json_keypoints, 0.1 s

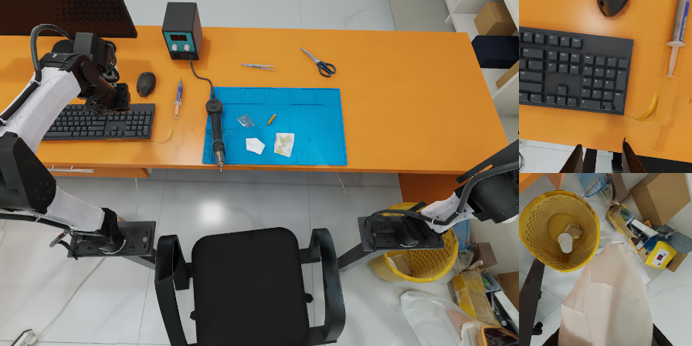R 80 -660 88, -18 -32 -93, -58 -73 36, 56. L 333 378 152, 33 3 -94, 12 -99 0, 29. Camera -185 15 841, 42 -2 -91, -2 -100 1
{"right": {"points": [101.7, -621.7, 200.0, 102.0, -632.4, 74.6, 58.1, -687.8, 102.1]}, "left": {"points": [294.0, 373.5, 265.5, 336.2, 353.1, 152.3, 330.5, 402.0, 152.1]}}

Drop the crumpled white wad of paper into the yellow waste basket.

{"right": {"points": [98.0, -620.3, 187.3, 90.3, -630.7, 63.9, 54.7, -677.6, 86.1]}, "left": {"points": [294.3, 373.5, 265.3, 336.5, 352.9, 152.1, 330.7, 402.6, 151.9]}}
